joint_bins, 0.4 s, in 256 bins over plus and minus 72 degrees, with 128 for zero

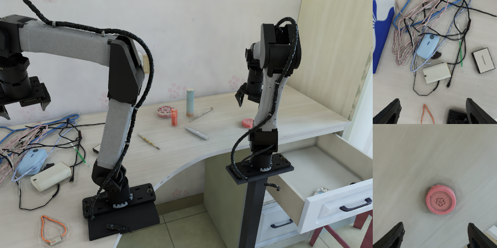R joints -23 83 55 -49 0 30, 266 -340 86, 21 -8 -97, -78 -61 -12, 80. L joints 69 72 83 -84 24 52, 147 426 263, 47 11 -87, 24 -97 1, 81. Camera -614 244 605, 82 -29 -50, -33 -94 0

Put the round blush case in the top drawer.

127 138 129 129 128 128 218 128 128 128 128 128 128 225
